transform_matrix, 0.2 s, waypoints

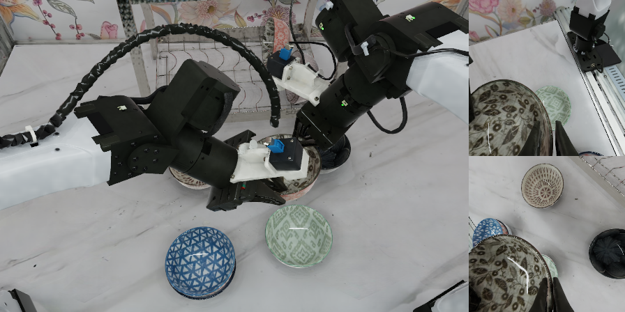R 262 -107 211, 12 42 -90, 77 -61 -18, 6. L 166 -66 212, -7 -78 -62, -97 21 -16, 17. Camera -123 -3 708, 58 -1 -81, -1 -100 0
right matrix: 0.625 0.771 0.121 0.262 0.670 -0.610 0.424 -0.107 0.401 -0.184 -0.898 0.211; gripper: 0.006
left matrix: -0.254 -0.965 -0.065 0.166 -0.587 0.207 -0.783 -0.066 0.769 -0.160 -0.619 0.212; gripper: 0.017

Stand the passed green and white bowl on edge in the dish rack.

right matrix: 0.625 0.771 0.123 0.262 0.669 -0.611 0.423 -0.107 0.401 -0.182 -0.898 0.211; gripper: 0.000
left matrix: -0.259 -0.963 -0.074 0.165 -0.584 0.217 -0.782 -0.066 0.770 -0.160 -0.618 0.213; gripper: 0.000
